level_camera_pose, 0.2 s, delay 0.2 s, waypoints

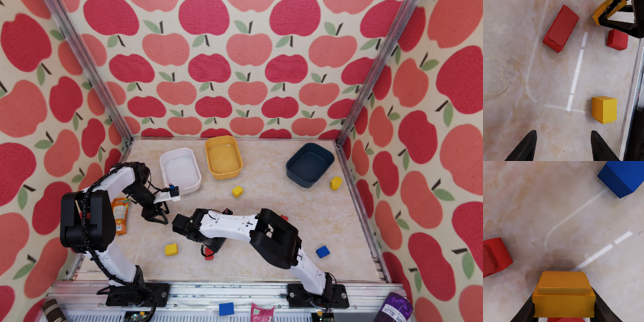R -93 861 299, 16 96 21, 80 0 -59, 47. L -290 806 370, 48 85 -23, 22 -37 -90, 55. Camera 894, 0 78 63, 100 -1 0
R477715325516596521580500441047 L428701343548585477522463410055

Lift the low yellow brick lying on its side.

R473708326496593536590520461037 L430698341549584475537454419056
